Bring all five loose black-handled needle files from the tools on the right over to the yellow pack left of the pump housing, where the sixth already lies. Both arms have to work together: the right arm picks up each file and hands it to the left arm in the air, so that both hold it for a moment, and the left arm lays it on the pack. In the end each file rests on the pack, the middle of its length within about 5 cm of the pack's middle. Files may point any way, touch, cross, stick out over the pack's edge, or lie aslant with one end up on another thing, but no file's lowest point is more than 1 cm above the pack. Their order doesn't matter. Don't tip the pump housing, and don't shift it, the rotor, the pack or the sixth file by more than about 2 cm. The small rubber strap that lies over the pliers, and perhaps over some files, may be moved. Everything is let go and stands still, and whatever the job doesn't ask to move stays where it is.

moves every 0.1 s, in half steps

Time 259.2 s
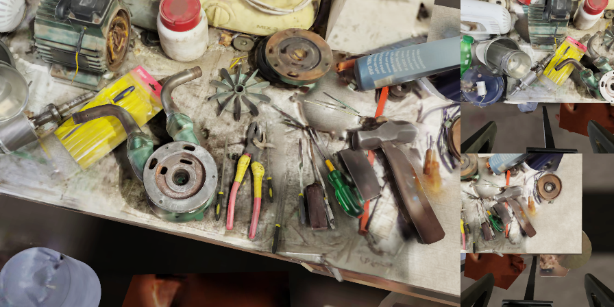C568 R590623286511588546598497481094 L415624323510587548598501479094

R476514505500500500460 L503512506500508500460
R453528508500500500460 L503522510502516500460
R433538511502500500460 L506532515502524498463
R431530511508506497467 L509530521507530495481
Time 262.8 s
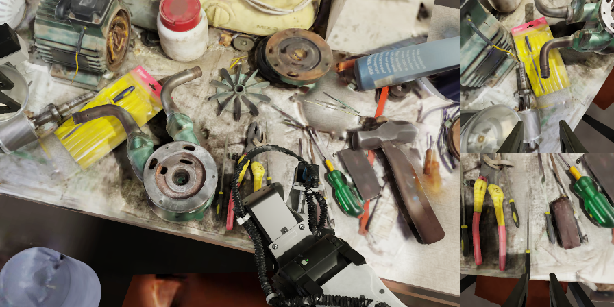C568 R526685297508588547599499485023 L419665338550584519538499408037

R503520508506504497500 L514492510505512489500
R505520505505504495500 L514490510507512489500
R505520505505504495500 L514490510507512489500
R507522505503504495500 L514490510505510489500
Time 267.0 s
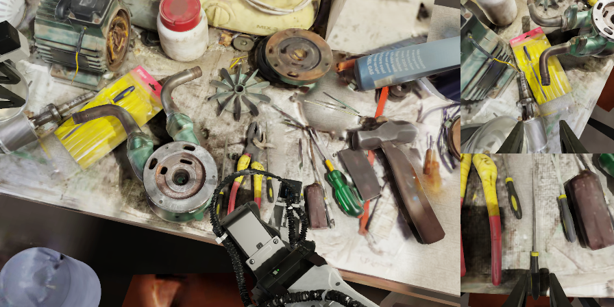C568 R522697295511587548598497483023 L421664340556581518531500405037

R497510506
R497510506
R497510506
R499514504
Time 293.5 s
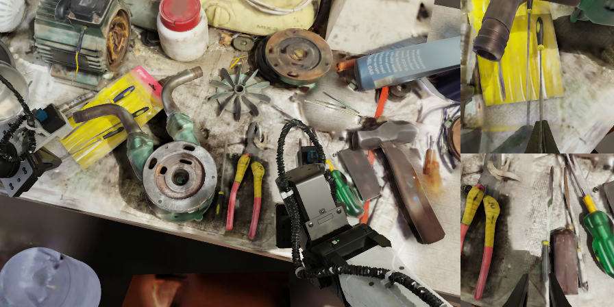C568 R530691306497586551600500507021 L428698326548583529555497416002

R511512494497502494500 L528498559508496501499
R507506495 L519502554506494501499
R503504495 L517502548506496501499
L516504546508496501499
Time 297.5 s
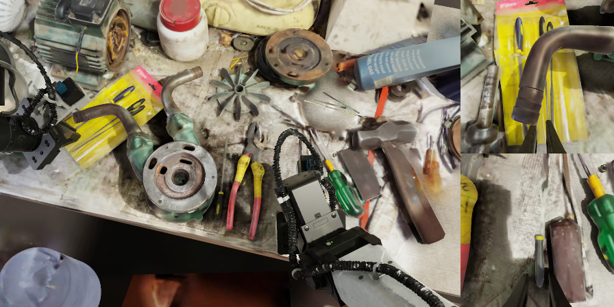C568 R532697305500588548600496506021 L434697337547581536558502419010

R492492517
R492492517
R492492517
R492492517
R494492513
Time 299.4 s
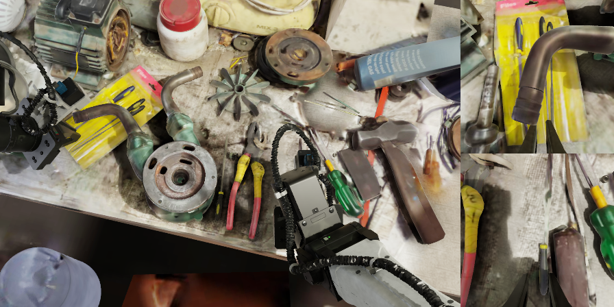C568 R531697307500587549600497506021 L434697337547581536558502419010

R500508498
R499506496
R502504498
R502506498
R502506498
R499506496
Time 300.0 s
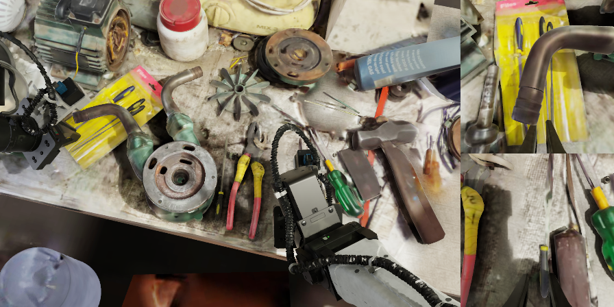C568 R531697307499587549600497506021 L434697337547581536558502419010

R501504496
R501504496
R503504495
R501504494
R501504494
R501504494
R503504495
R501504496
R501502496
R501502496
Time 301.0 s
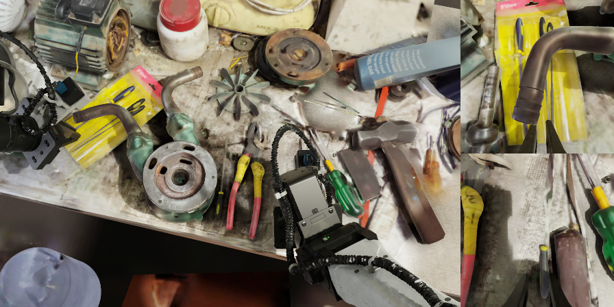C568 R531697307499587549600497506021 L434696337547581536558502419010

R501502496
R500500500
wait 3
R500500500500500500478 L495474497500500500518
R500500500500500500479 L493448493500500500518
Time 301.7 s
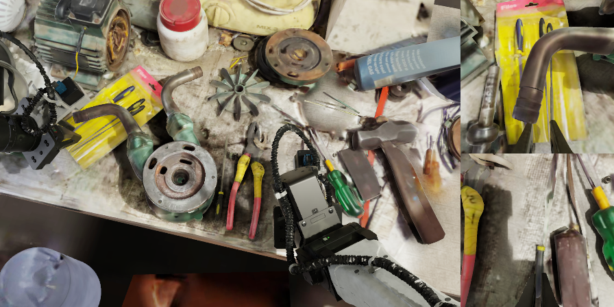C568 R531697307499587549600497506005 L434695337547581536558502419022

R500480500500500500494 L491424491506510499509
R500458500 L486414490510518501500
R498430500500488500500 L485426482512528500500
R494400503502476502500 L490440473514538500500
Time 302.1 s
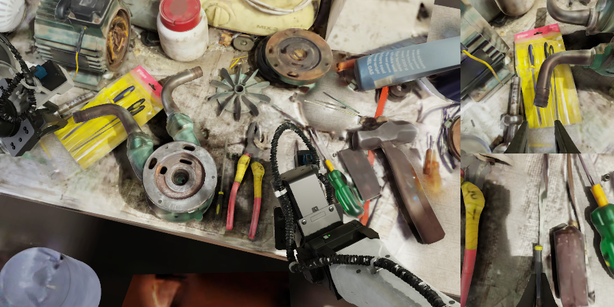C568 R530695306499588547600496509005 L431680339549577541552511415027

R483386508505462503496 L496448470516544500500
R480384513506454503496 L500446472518546500500
R467398511504450501496 L506440471522548499500
R458410506502446502496 L512436470524548499500
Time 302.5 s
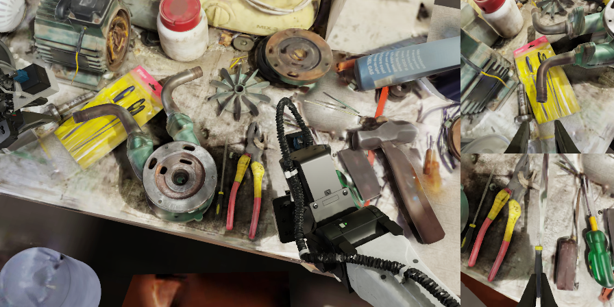C568 R526682309488588547595497530005 L430671337557572539534523409027

R446420505502444502496 L523442465524550499500
R436424507503444504496 L531446459524548497500
R426436506503444504496 L544464456522548497500
R422450507500444502496 L554476452522548497500
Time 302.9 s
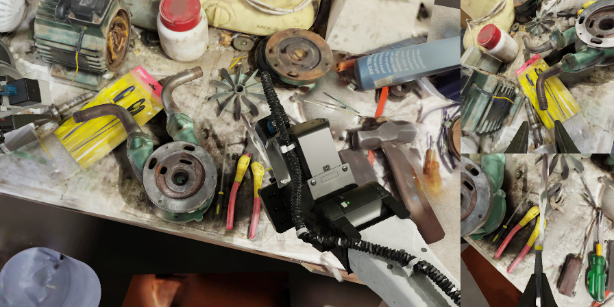C568 R518672312476587544585497552005 L433663334565567537513537408027

R415466501498442500496 L561492455524548497500
R415472499496442501496 L568506454524548497500
R417468501498442502496 L568522452522546497500
R416464503499442504496 L565528457522546497500
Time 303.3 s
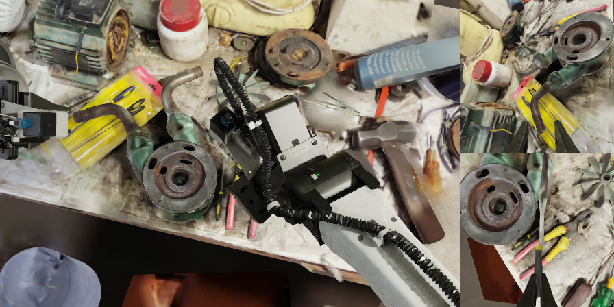C568 R505670314466587534568498573005 L443663327572563528492548413027

R415464501499442504496 L564524469528544496500
R417466499498444502496 L562522478530542496500
R440474492498458502496 L544518484522532497500
R448478489498462502496 L539518491518526498500
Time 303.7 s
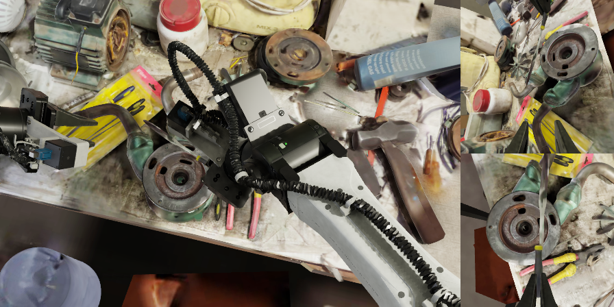C568 R494667316458587526549497587005 L451664324577560522476559423027

R456478488496464503496 L536524495514520498500
R451476495497466505496 L537530493510520497500
R456478492497472505496 L531532494504516497500
R472484486497480505496 L526534496500510498500
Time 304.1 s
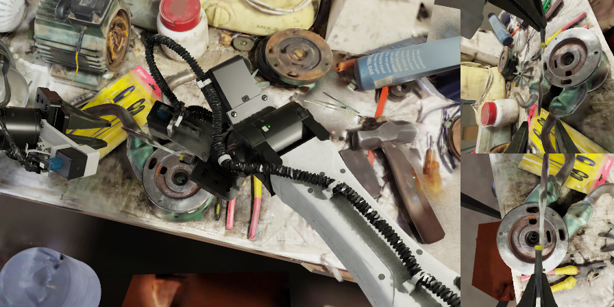C568 R488665316455587520536498593005 L456665324579558520470565430027

R482486486496486503496 L524534495496506499500
R488486489496492503496 L524536495494504499500
R487484494499494504496 L522536497492502499500
R487484494499494504496 L520538497490498499500
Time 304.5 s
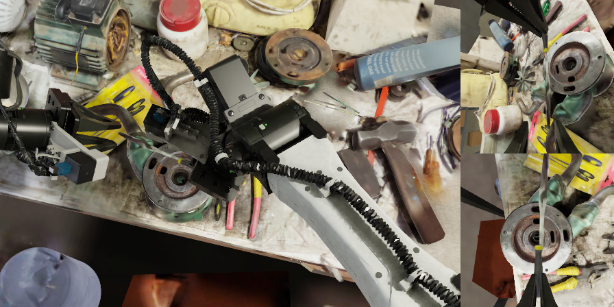C568 R488665316455588518534498594005 L459665324581556519468568434027

R487484494499496504496 L518540498488498502500
R489486495 L514540498488496502500
R491494495 L506538501488496504500
R497498496 L500536500488494504500
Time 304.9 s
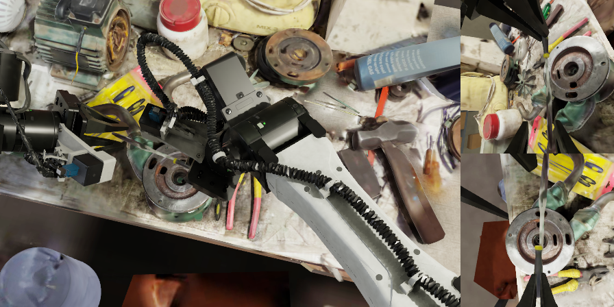C568 R486663315454587516532499595005 L461666324581555518469568434027

L498536500488494504500
L498536500488496504500
L498536498489496506500
L498532498491496505500
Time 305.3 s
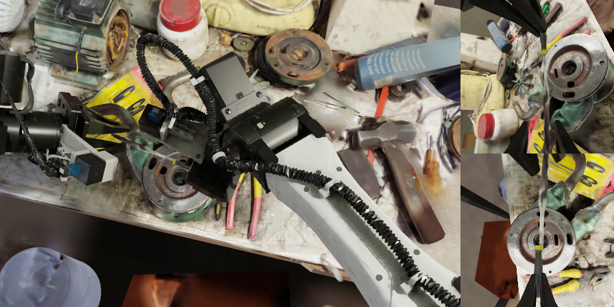C568 R486663315454587516532500595005 L461669324581556517469566431027

L500520498494498503500
L500508500
hold
hold
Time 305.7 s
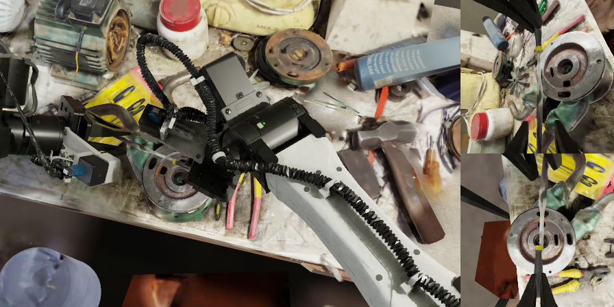C568 R486663315454587516532500595005 L461671324580557517469564430027

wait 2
L503502506
L503506510
L506508513
L506504513
L506498511
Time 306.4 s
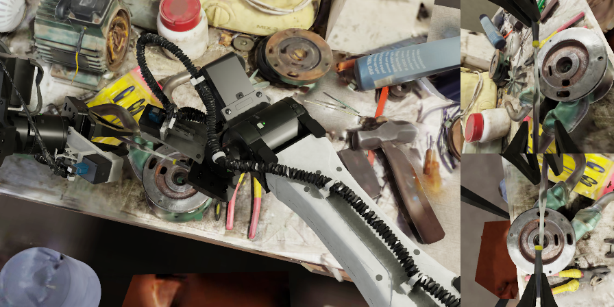C568 R486663315454587516532500595005 L462673325580558516469563429027

L503492510
L503490508
L503492506
L503492506
L503492506
L503492506
L501492506
L501492506
L501492506
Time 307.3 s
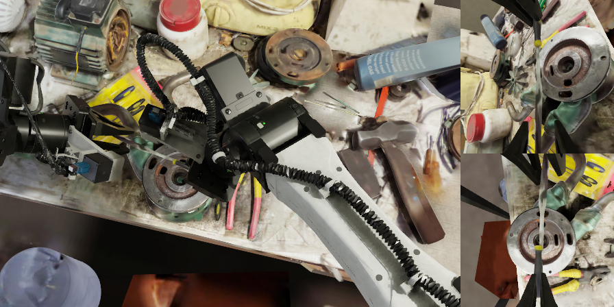C568 R486663315454587516532500595005 L462673325580557517469564429027

L501494504
hold
hold
L500498500500500500473
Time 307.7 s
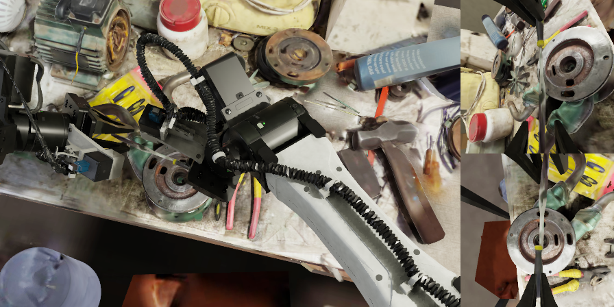C568 R486663315454587516532500595005 L462672326580557517469564430018

L500498500500500500473
L500500500500500500492
hold
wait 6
R498502500500498500514 L500498500
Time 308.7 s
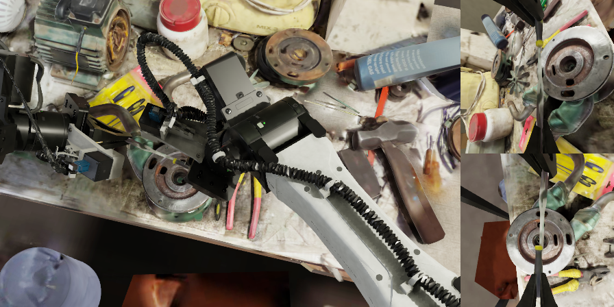C568 R486663315454587516532500595006 L462672326580557517469564430002

R498502500500498500510 L498498500
R514482496500500500507 L475496497498496500499
R531462494 L455496492496494501499
R555466503498516498500 L431494485486482502499
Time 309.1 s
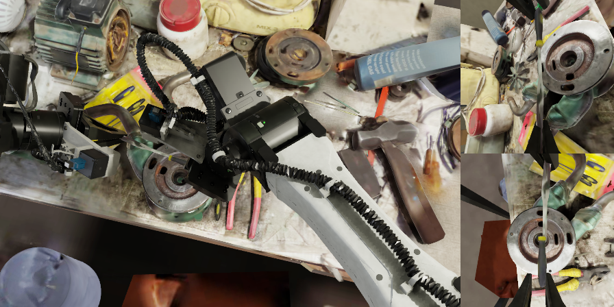C568 R487663315454587516532500595014 L458673327579558519471563428002

R577472514494530497500 L418490477478474501499
R592478526493544495500 L417484469472470500499
R599482527493552493500 L418490461466468501499
R600486525493556491500 L418496459460466499499
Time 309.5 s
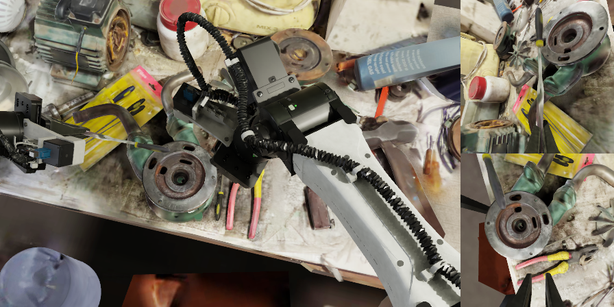C568 R498664321459589520548502588014 L445670327574561528484556419002

R602492522490558489500 L420494458458462500499
R604496522488558487500 L418490461458462502499
R606500522488560487500 L420490458458460502499
R604504522488560487500 L418496459458460502499
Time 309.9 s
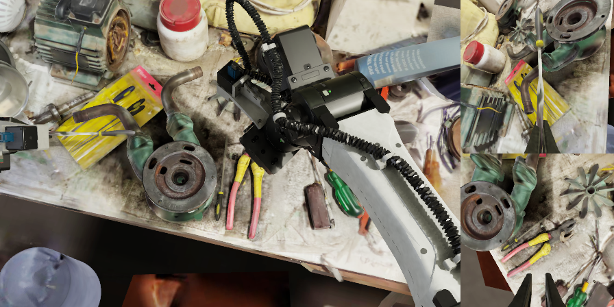C568 R512665326468591525568504573014 L431669325568566533502543410002

R601508527488560487500 L419500456458460502499
R597518527488560487500 L421512456456460502499
R595532529488560485500 L425520456456460500499
R588554524486560486500 L438544456454460500499
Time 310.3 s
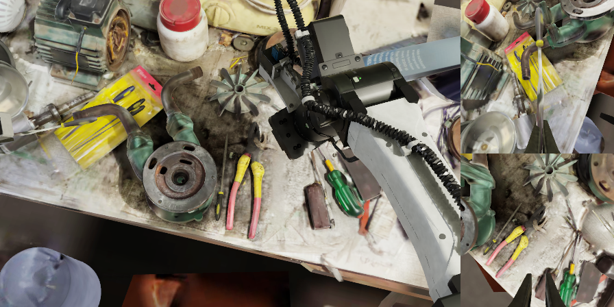C568 R524667331478594527584505554014 L417669323559572537522530407002

R582566521486562486500 L448564459453460498499
R569574519486562486500 L469584464453460498499
R559582516488562485500 L483598464451458499499
R548588512492548487500 L492608471458460500499
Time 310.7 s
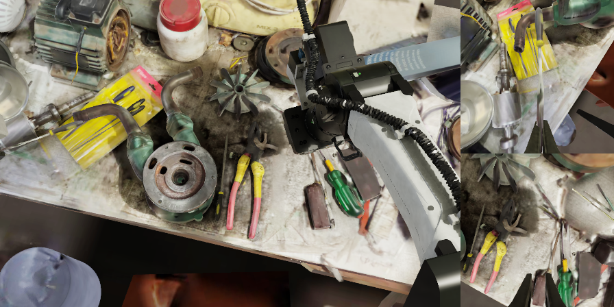C568 R531678334489596524595503531014 L412679319553578533540511409002

R540588509497534490500 L493608481466462501499
R535568505499524492500 L496586486476472501499
R529556508501518494500 L517572504484482502499
R527552508503514494500 L539560519492490503499
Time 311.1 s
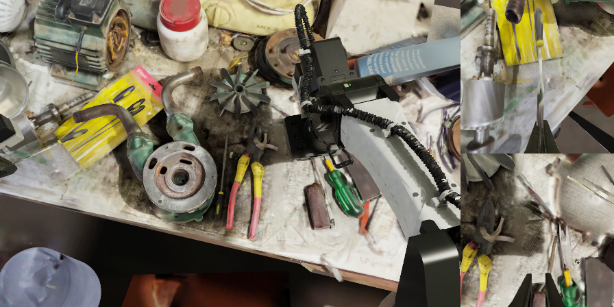C568 R533687334491597523597503524014 L414690320549582530551502414002

R525554503503512494500 L554560523494494501499
R526544498501512492500 L558546526494492501499
R526532498499512492500 L559532534494490501499
R524518501501510492500 L564520540496490503499
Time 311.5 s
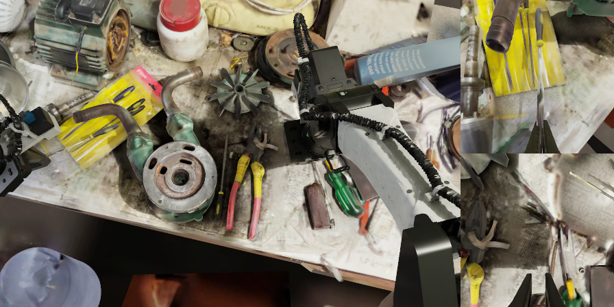C568 R533691335492597524597503523014 L425696325549582528549500413002

R524516499501510492500 L542516527496490503499
R524516499499510492500 L533508532498490502499
R524516497499510492500 L527504535500490502499
R522516495497508494500 L529504536500492502499
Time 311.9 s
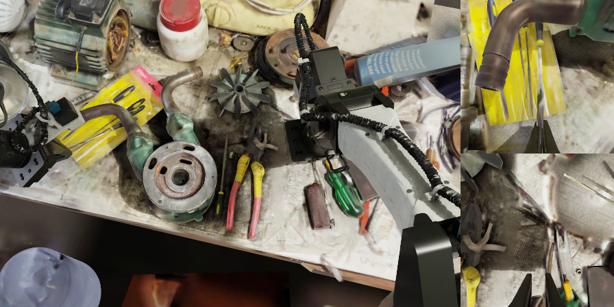C568 R535692335494597525598501521014 L432697329549583528551499414002

R517512494497506496500 L528506526500494502499
R510508497 L519506522501494504499
L515506520501494504499
L513506518501494504499
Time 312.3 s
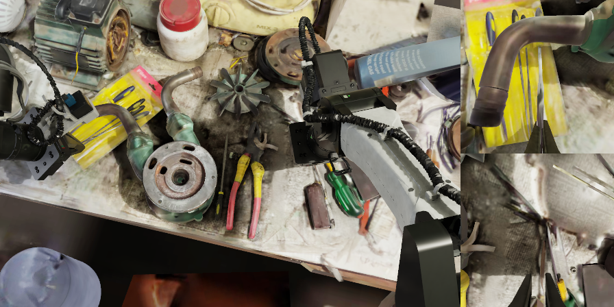C568 R537693334496597524598499519014 L437698332548583528552499414002

L513506518
L510506517
L510508515
L508508515
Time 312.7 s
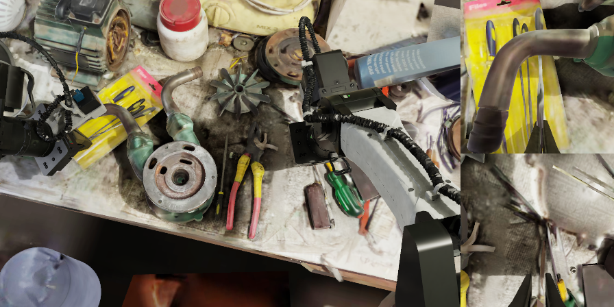C568 R537693334496597524598499519014 L439698334548583529552499415002

L506506511
L501504510
L497504506
L495504505
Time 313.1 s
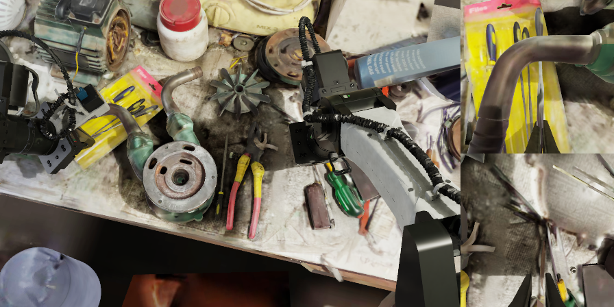C568 R537693334496597524598499519014 L440698335548583529553499415002

L497504505
L497504505
L497504505
L498504502
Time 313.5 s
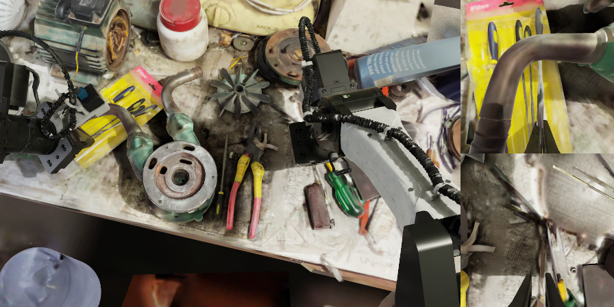C568 R537693334496597524598499519014 L440699335547583529553500415002

hold
hold
hold
hold
hold
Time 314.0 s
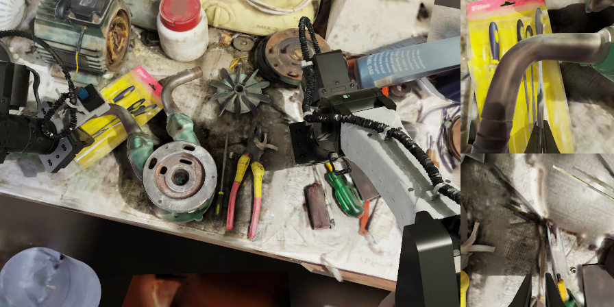C568 R537693334496597524598499519014 L440699335547583530554500416002

R502504500 L498494498500500498514
R506508501 L497488496501500496508
R508508503 L495486497501500496505
R508512503 L495480495
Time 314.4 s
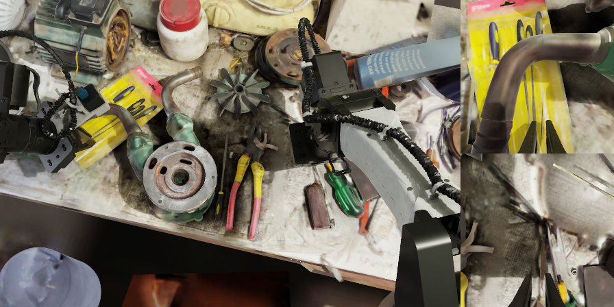C568 R537694334496597524598499519014 L440699335547583530554500416010

R508514503 L497474492503502494500
R508514503 L497472492503502494500
R506516503 L495466491503502492500
R507516505 L494464489503502490500
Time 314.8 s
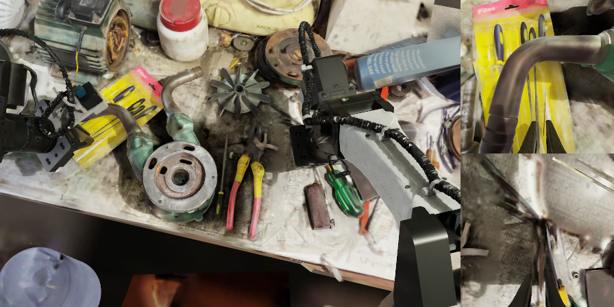C568 R537696334496597523598499519014 L439697336547583531554501416010

R507514505 L496466486503504490500
R505510505 L498466482503504490500
R505508505 L499466480503506490500
R505506505 L499468478501506492500
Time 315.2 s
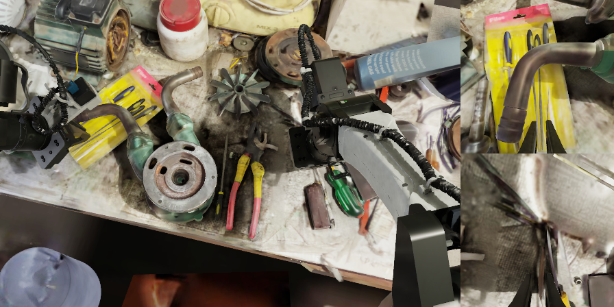C568 R537698335496597524598499519014 L438694337548581534555502417010

R505508503 L499470476501506492500
R504508501 L499472476499506490500
R504508501 L497472476499506490500
R500500500 L500500500500500500500
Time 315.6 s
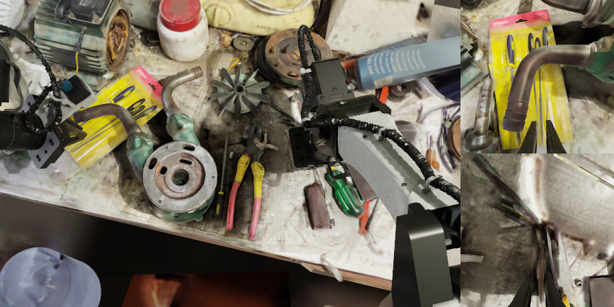C568 R537698335496597524598499519014 L438692336550580534555501417010

L500500500
R500498500
R500496500
R500494498
R502492498
R502492498
R499490496
R501488496
R501486496
R501484496
R501482494
R501482496
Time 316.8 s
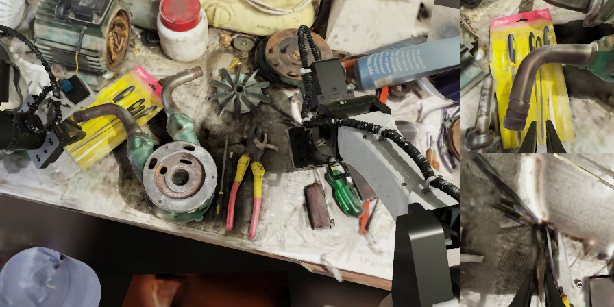C568 R537698335496597524598499519014 L437692336549580535555502417010

R501482496500500500486
R501482494500500500486
R501482496
R501482496
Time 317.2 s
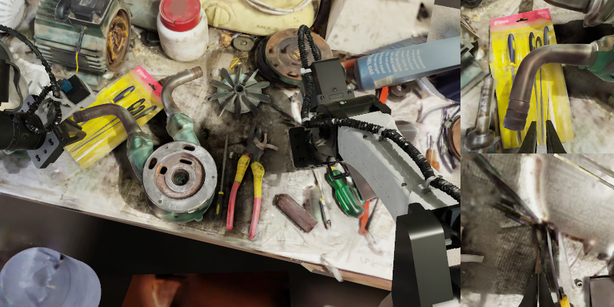C568 R537698335496597524598499519002 L437692336549580535555502417010

R501482496
R500482498
R508482487
R513482478
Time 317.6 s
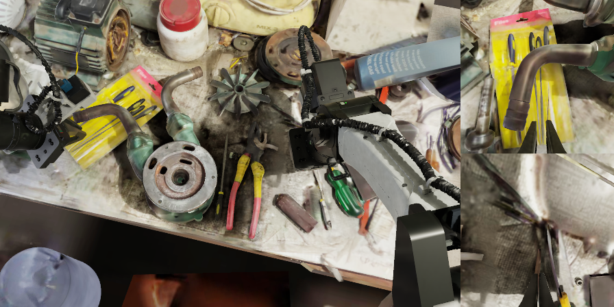C568 R537698333496597523598499519002 L437692336549580535555502417010

R513482478
R512484484
R511486490
R511488490
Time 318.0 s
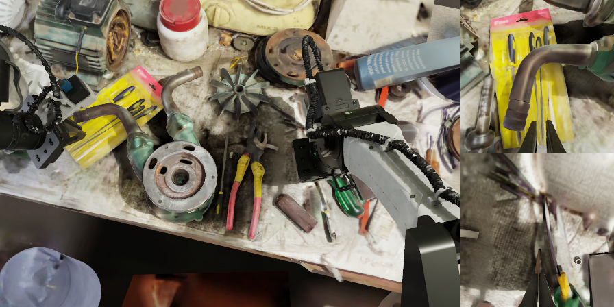C568 R539698328497598521598499518002 L437692336549580535555502417010

R511486492
R509486495506500501499
R508484497508500503499
R505486503508500503499
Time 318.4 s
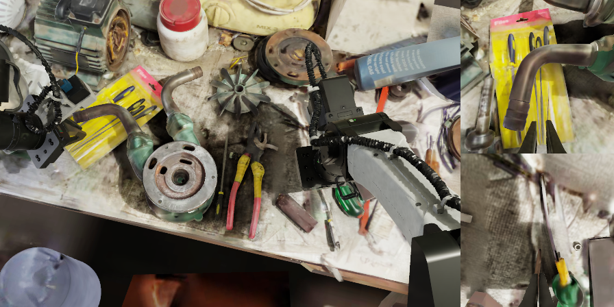C568 R540698325497598519598499518002 L437692336549580535555502417010

R504486512510500503499
R502486518510500503499
R502488518510498503499
R502486518510498503499
R502486518510500503499
